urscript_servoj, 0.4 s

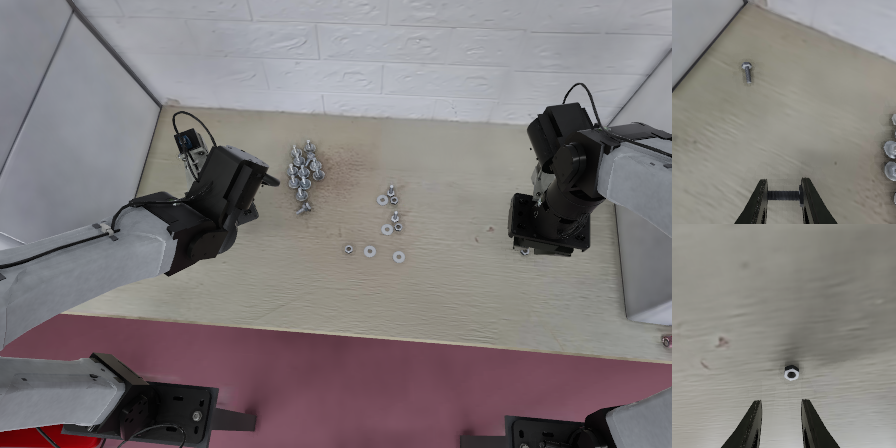R joints 13 99 63 -56 -1 21, 280 -239 40, -2 2 -100, -14 -99 -1, 30. L joints -29 83 39 -17 -33 -47, 319 239 62, 62 27 -73, 45 -89 5, 26. Camera -4 1 703, 41 7 -91, 9 -100 -4
servoj([0.2351, 1.7207, 1.1047, -0.9753, -0.0217, 0.3752]) # right
rq_move(172) # right
servoj([-0.5018, 1.4513, 0.6871, -0.2886, -0.5720, -0.8274]) # left
rq_move(184) # left

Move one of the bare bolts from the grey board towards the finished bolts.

servoj([0.2297, 1.7349, 1.1045, -0.9546, -0.0147, 0.3678]) # right
rq_move(175) # right
servoj([-0.5595, 1.4975, 0.5556, 0.0204, -0.4639, -0.5174]) # left
rq_move(197) # left
